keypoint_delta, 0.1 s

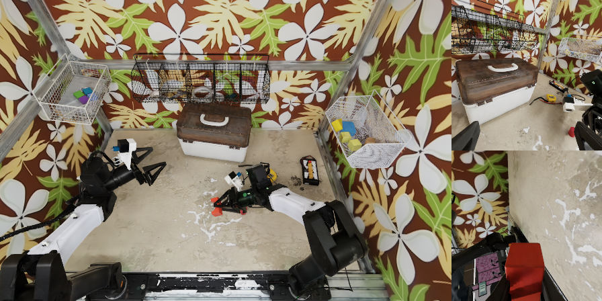R -26 763 347, -91 41 -9, 41 91 6, 29. L -237 611 453, 77 4 63, 63 -17 -76, 95. Camera 898, 0 78 62, 100 0 0

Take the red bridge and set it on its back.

R498494506504498502476446500 L518527495508499458530488487
